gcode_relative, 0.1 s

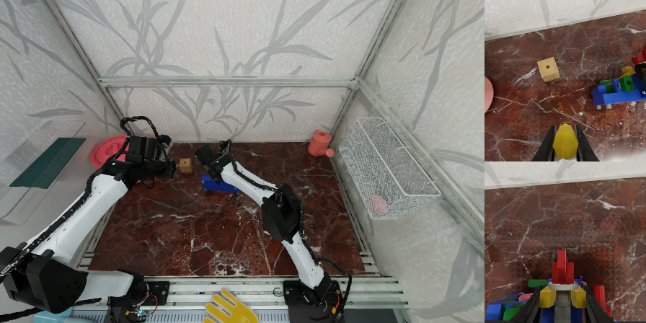R 461 20 135, 68 -8 -72, -12 -99 0, 39. L 391 217 231, 66 -15 -74, -22 -97 -1, 17. Camera -53 -57 797, 64 0 -77, 0 -100 0

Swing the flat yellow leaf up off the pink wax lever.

T1 G91 G1 X-1.6 Y1.3 Z-0.2 A-0.1 B0.2 C0.6 S54.6
T2 G91 G1 X0.0 Y0.0 Z0.0 A0.0 B0.0 C0.0 S11.2
